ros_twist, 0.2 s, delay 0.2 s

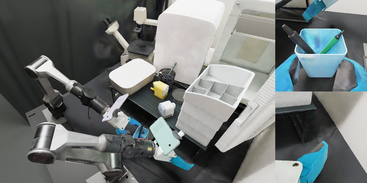R 236 -463 95, 64 -56 -54, -47 -83 30, 107. L 169 -254 81, 21 -84 -50, -97 -24 -1, 56. Camera -99 -497 789, 51 47 -72, 68 -73 0

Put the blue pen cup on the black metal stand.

right_twist: {linear: {x: -0.020, y: -0.068, z: 0.015}, angular: {x: 0.08, y: -0.26, z: 0.03}}
right_gripper: {position: 0.108}
left_twist: {linear: {x: -0.001, y: -0.002, z: -0.001}, angular: {x: -0.01, y: 0.00, z: -0.02}}
left_gripper: {position: 0.028}
